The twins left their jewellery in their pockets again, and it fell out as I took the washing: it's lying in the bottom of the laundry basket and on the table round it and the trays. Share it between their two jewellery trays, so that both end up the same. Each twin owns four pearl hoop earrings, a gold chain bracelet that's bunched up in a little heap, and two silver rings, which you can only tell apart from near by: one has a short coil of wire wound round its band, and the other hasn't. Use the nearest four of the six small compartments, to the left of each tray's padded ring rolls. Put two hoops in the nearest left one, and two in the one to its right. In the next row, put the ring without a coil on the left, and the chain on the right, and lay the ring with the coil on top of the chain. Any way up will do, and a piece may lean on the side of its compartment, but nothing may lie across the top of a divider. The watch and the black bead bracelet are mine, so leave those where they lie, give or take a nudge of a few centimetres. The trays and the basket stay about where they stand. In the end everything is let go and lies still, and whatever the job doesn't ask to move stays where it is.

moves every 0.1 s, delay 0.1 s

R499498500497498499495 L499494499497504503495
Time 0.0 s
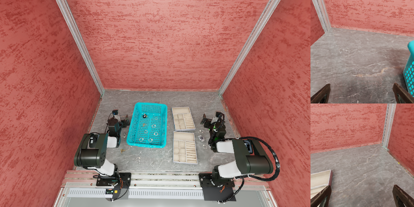C550 R603692379517517597598506482097 L437702382494534594599493509097

R497497500494495497495 L497487498494508505495
R495496498490493497490 L498479495491513508490
R494493498488491496490 L501473493488517509490
R491498496483490496490 L509479487483521510490
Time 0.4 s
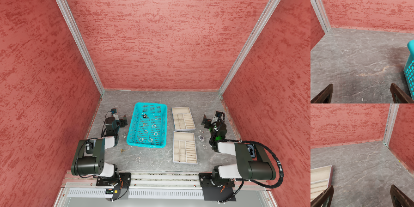C550 R602692379514523596599504485087 L435697382497538592600498504087

R490506493479489496490 L514488480479522511490
R489512490475488496490 L523495473476523511490
R489515488473487496490 L528496468475523511490
R488516486472487496490 L530497466475522511490
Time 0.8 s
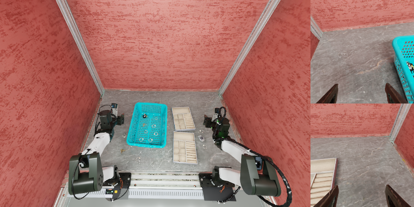C550 R600691378505538592600498495072 L438688379509551585599507485072

R487516484472486496490 L530496464476520512490
R486516483472486496490 L533501462476520512490
R486514482472485496490 L534504461476520512490
R485515482471485496490 L534506461476519512490
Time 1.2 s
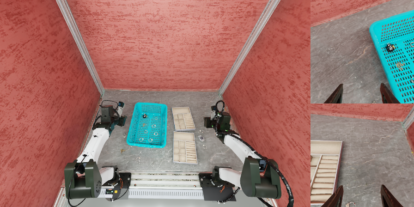C550 R596693376497560580600495508058 L448685371519569570592512463056

R484516480470484496490 L533506462477518512490
R484516479471485496490 L532509463477518513492
R485514478472485497494 L531509463477517513500
R485512478473486497500 L528508465478517513500
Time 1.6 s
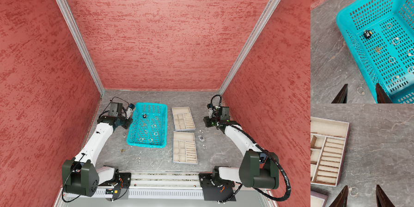C550 R593696373491579561597495522044 L461685362523583550581512442044

R487510479476487497500 L523506468481515512500
R489507481481489498500 L514505474485511510500
R492506482484491498500 L510504477486510508500
R495504485486493498500 L509502480488509507500
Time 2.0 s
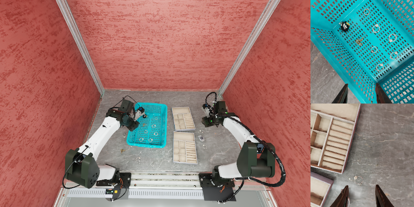C550 R591699369488590543594497533043 L470687355522592532569508428043

R495502488487494498500 L510501483489509506500
R496501490489495498500 L509501484490508506500
R497500491492496498500 L504500487492505505500
R498500491493497498500 L503500489493505504500
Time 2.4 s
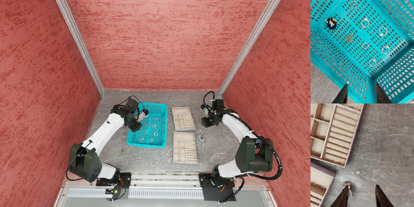C550 R590700367487594533593500538043 L474687352519596521563505422043

R498500492493497499500 L502499489494504504500
R497499494493497499500 L504499489494505503500
R497499494493497499500 L505499489493506503500
R496499494494497499500 L505499490493505503500
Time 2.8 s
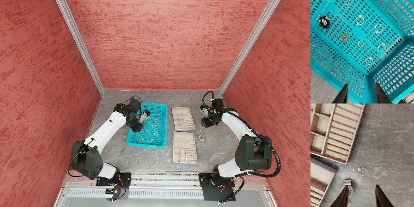C550 R590700366487595528592501539043 L475688350517597516560503420043

R497499494495497499500 L503499491495504503500
R498499495496498499500 L501498492496503502500
R499499496497498499500 L499498493497502501500
R499499497497499500500 L499497494
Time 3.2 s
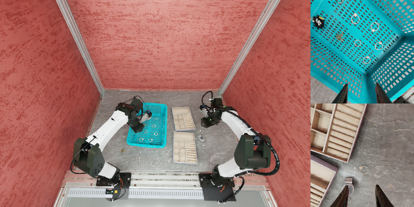C550 R589701365487596525592502540043 L477688349516598513558501418043

R499499497 L499497495
R499499498 L499497495
R499500498 L499498496
L500499497
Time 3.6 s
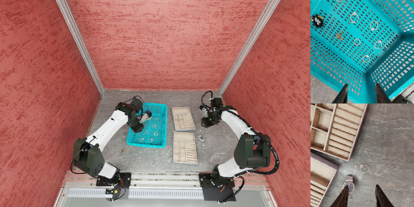C550 R589700365487597523591503541043 L476687348516598512557500418043

L500500498
hold
hold
hold
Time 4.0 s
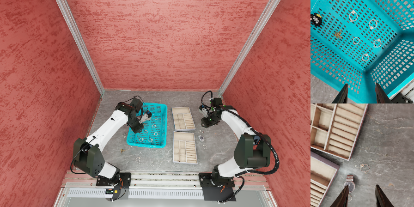C550 R589700365487597522591503541043 L476687347515598510556500417043

hold
R503503504501495498500 L501508500500504501500
R506506508501490496500 L501516499499508503500
R507511508499483494500 L501524498499513505500
R508514508498479493500 L501530497499516506500
R508516509497476493500 L500532498500519507500
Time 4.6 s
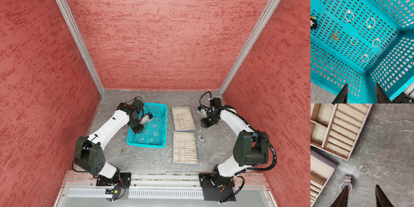C550 R589703365487597518586501551043 L477691347514599508550499413043

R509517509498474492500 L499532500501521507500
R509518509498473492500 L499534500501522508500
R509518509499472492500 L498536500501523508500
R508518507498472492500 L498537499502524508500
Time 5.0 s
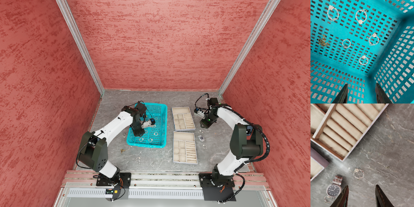C550 R590709368489599511570499571043 L478700346510599503531500405043

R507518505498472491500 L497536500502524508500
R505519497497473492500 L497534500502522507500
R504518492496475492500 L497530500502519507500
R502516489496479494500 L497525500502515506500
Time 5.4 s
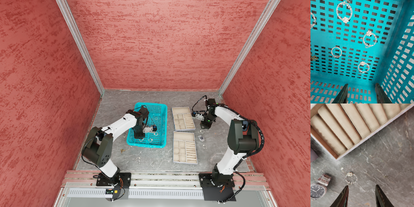C550 R591715369494600506549497587043 L478710346505600501509501400043

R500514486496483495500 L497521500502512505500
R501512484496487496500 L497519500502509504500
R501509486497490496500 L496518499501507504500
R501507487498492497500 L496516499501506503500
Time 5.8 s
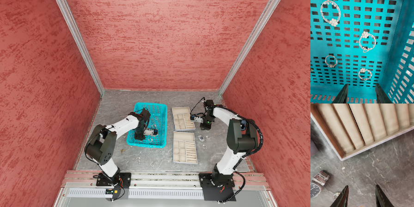C550 R591718367497600504534497594043 L478715346502600502497502400043

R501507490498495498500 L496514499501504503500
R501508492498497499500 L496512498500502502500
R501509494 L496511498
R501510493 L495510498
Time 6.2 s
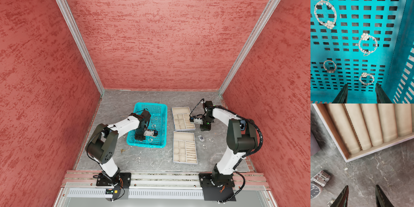C550 R591719366498600504529497596043 L479717347502600503493503400043

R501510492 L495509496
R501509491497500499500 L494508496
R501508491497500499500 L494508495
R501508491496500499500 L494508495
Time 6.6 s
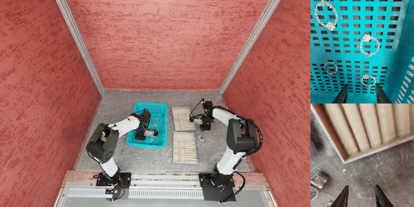C550 R591720367498600505529496596043 L479718347502600504493504400043

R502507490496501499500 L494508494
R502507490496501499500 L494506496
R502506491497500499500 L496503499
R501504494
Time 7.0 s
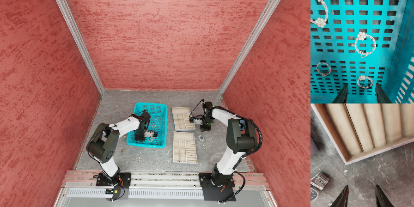C550 R591721366499600503529497596043 L478720346501600502493502400043

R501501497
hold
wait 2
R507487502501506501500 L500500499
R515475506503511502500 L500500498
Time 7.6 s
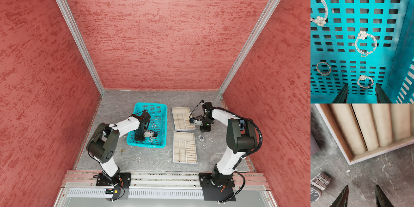C550 R591721364499600502529498596043 L478720346500600503493503400043

R516471508504512503500 L500500498
R522472499504514503500
R524476485503515503500
R520480480502513503500
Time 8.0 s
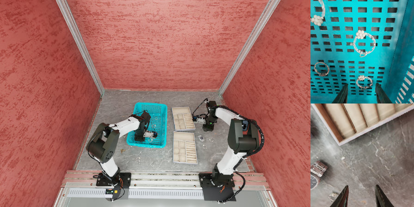C550 R597718364499600502539499592043 L478720346500600502492502400043

R518488472502515502500
R514494470503515502500
R511497473504513502500
R507499483505511501500
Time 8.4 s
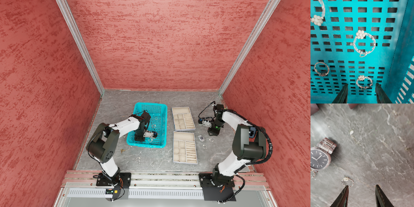C550 R603716353499600499551501586043 L478720346500600502492502400043

R503502492506509500500
R501504495506508500500
R502503496505507500500
R503500500506506499500
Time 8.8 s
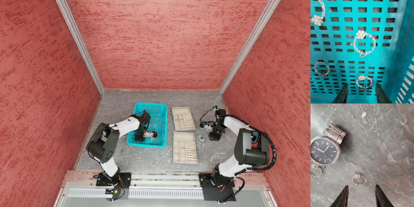C550 R604719347498600499557502582043 L478720346500600502492502400043

R504498502506505499500
R504499504506504499500
R504500506505503499500
R503502507505502499500
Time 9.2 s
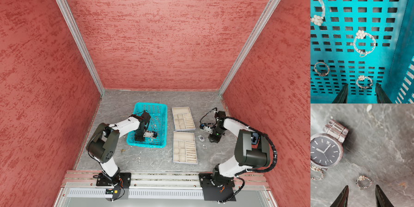C550 R604721345498600499559502581043 L478720346500600502492502400043

R503502507504501499500
R503501505504501499500
R503499505503501500500
R502499504
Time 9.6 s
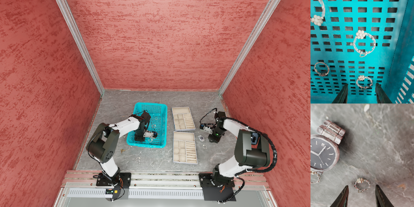C550 R604722346499600501559500581043 L478720346500600502492502400043

R502498505
R502498505
R502498504
R501498503
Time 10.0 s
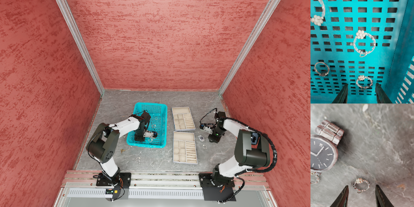C550 R604722346499600501559499580043 L478720346500600502493502400043

R500498503
R500498502
R500498502
R500498501
R499499501
R499499502
R499499502
R499499501
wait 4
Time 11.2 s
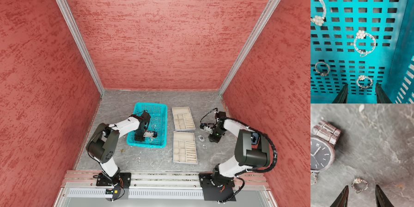C550 R605722346499600502560499580043 L478720346500600502493502400043

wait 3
R500500500 L499503499498500501500
R500502499499500500500 L499506498497500502500
R500506498497500500500 L498510496496500502500
R499509496496500501500 L498513496494500503500
R499512495495500501500 L497516495493500503500
R499514493493500501500 L497518494493500504500
R499513493493500501495 L499513495495500503495
R499511494494500501495 L499511496496500502495
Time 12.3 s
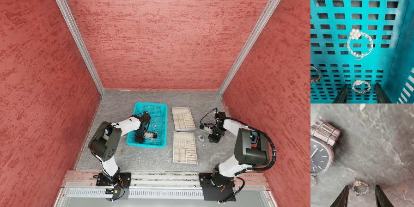C550 R605724346498600500560501580042 L477723345498600499492498400042

R499509495495500501490 L498510496495500502490
R499509495496500501490 L498511496495500502490
R501492501500500500490 L501494500499500500490
R502476506504500499491 L504476504503500498492
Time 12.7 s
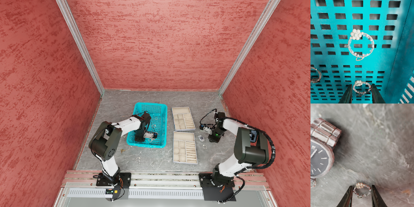C550 R604725345498600499560502580029 L477723345498600499492499400029

R499464509505497501494 L514463501502498497494
R497457510505494503495 L525451500502496496500
R489464506501491505495 L532453494500495496500
R482475501498489505500 L531461486497493498500
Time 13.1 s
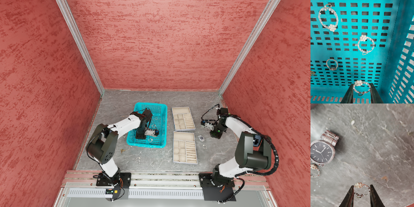C550 R604713351497600508558495581026 L482712346501600503493503400026

R478483497496489505506 L525468482495492500506
R473489499496490506500 L526471481495491501500
R470492502496492507500 L528472482495491502500
R469496505496493507500 L530476481494491502500
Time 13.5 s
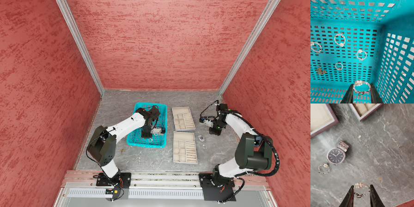C550 R598707353492599508550497586026 L492701342502600503497503400026

R466499507497492507500 L531480481494490503500
R464502509498492507500 L531484480495490504500
R463502511499492507500 L532484479496490504500
R473502509499495505500 L522490485497491503500
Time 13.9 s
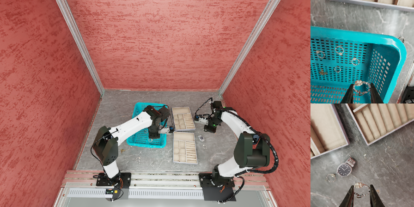C550 R588705356486599508541499591026 L503692336503600501503501400026

R471503511499494505500 L522494486498490503500
R466504512500493505500 L526497484498490504500
R461505514500492506500 L532496484499490504500
R458506514500492507500 L537502482500491503500
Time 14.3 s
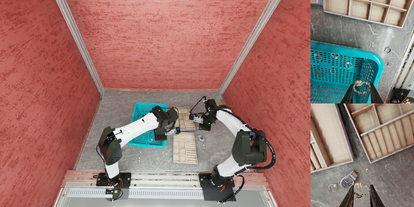C550 R578704359481598507533499594026 L512688331502600500509500400026

R459507515501492507500 L535509482500489502500
R459507516501492507500 L534514485501489502500
R460508515501492506500 L531524485500489502500
R461509516501492506500 L530531486501490502500
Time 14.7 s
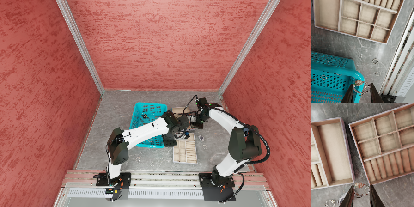C550 R566705363474596507523499597026 L523689323502600499515499401026

R461510515501493506500 L528537487501490502500
R472509511500495505500 L521532492501492502500
R473510511501495505500 L520536493501492501500
R473511511501494505500 L521538494502492500500
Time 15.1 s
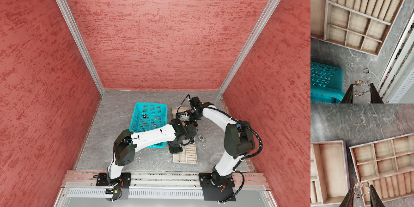C550 R555706367469595507515498599026 L529696317500600499521499402026

R470512512501493504500 L522541493502493500500
R475511509500494504500 L520536495502495501500
R480513507500495503500 L517533497501496500500
R485514506500496502500 L514529500502496499500
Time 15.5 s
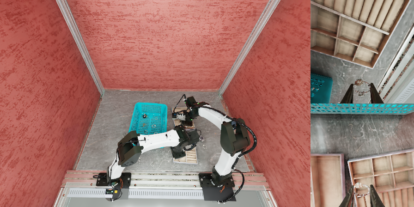C550 R548708369465594507510497599026 L534705314500600499526499403026

R486515506500496502500 L512528499501496500500
R487515505499496502500 L511527499501497500500
R488513505500496501500 L511526499
R489512504500497501500 L508523499
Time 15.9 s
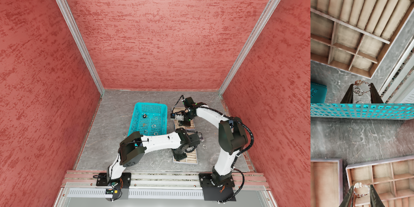C550 R546710370464593506508496600026 L536710313502600499529499404026

R492513503 L507520500
R496515502499499500500 L505518500
R499517500 L504518501
R500520498496500499500 L503518500
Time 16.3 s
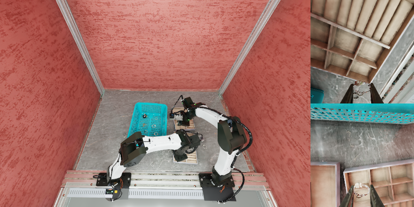C550 R544711371463593508506494600026 L537712313503600499529499404026

R501519497496500499500 L503517500
R501519496496500499500 L502516500
R501517496496500499500 L502515500
R501516495496500499500 L502515501
